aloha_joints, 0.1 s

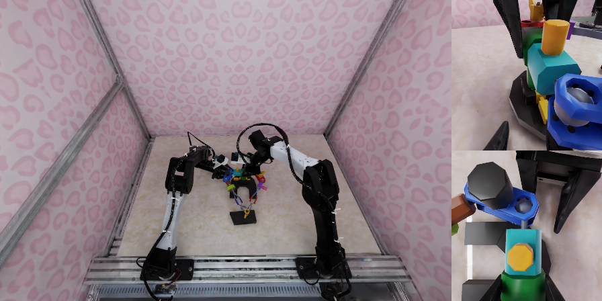R joints 27 125 107 -56 -24 -55, 399 -19 96, 2 48 -87, 100 -7 -1, 36. L joints -12 153 119 -67 76 102, 429 46 40, -25 -94 -24, -97 26 -2, 37. Camera -133 67 872, 66 0 -75, -1 -100 -1
[-0.209, 2.667, 2.082, -1.164, 1.331, 1.777, 0.41, 0.478, 2.182, 1.864, -0.972, -0.423, -0.962, 0.39]

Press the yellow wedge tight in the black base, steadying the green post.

[-0.208, 2.692, 2.090, -1.182, 1.346, 1.795, 0.42, 0.476, 2.182, 1.859, -0.945, -0.421, -0.975, 0.00]
